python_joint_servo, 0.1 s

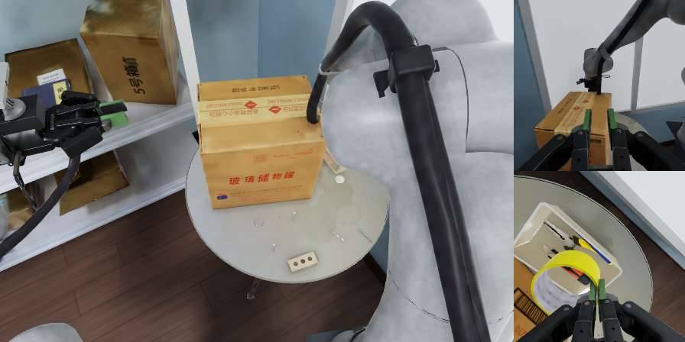R joints 24 22 -42 -122 22 137 -1, 545 -397 122, 0 1 -100, -49 -87 -1, 7. L joints -64 -80 79 -146 -17 128 95, 432 161 420, 13 -99 0, -99 -13 0, 25. Camera 8 2 838, 54 -11 -84, -18 -98 1
right.servo_j([0.413, 0.388, -0.725, -2.124, 0.387, 2.382, -0.023])
right.gripper.move(0.007)
left.servo_j([-1.117, -1.394, 1.381, -2.544, -0.295, 2.239, 1.661])
left.gripper.move(0.025)

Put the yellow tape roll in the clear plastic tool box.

right.servo_j([0.385, 0.436, -0.695, -2.116, 0.426, 2.412, -0.051])
right.gripper.move(0.000)
